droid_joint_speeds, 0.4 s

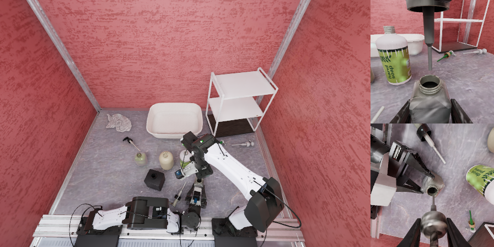R joints 39 85 76 -81 0 -75, 194 -150 171, 1 -1 -100, 92 39 1, 34. L joints -89 145 66 79 -77 0, 171 -148 55, 98 -21 0, -21 -98 2, 48. Camera -110 -89 898, 64 1 -77, 1 -100 0

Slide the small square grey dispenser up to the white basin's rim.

[0.00, 0.00, 0.00, 0.00, 0.00, 0.00, 0.74, 0.00, 0.00, 0.00, 0.00, 0.00, 0.00, 0.96]
